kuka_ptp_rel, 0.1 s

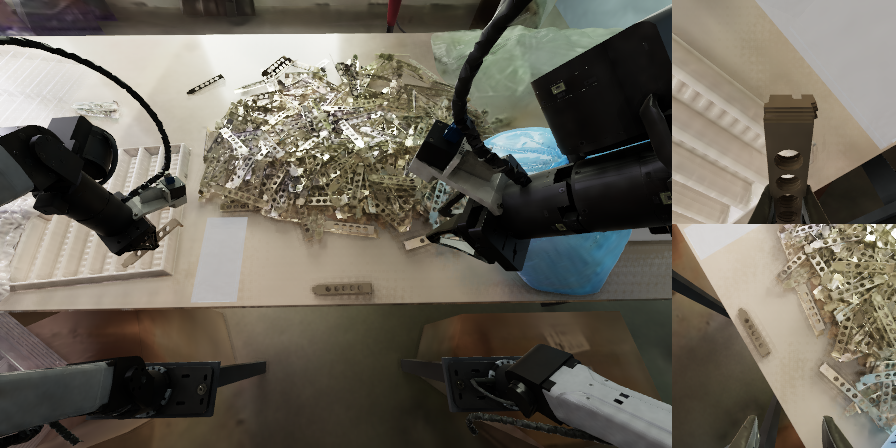R joints 31 67 78 -74 -15 -24, 195 -142 263, 24 44 -86, 86 -51 -2, 39. L joints 6 88 61 -64 0 49, 247 338 88, -2 0 -100, -68 -73 1, 18. Camera 54 -7 568, 42 -1 -91, -2 -100 0

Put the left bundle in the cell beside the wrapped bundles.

R: PTP_REL {A1 0.49, A2 -0.39, A3 -3.25, A4 2.94, A5 -1.01, A6 -1.41}
R: GRIP(37.7)
L: PTP_REL {A1 2.60, A2 0.77, A3 0.74, A4 0.03, A5 -0.04, A6 0.35}
L: GRIP(3.2)
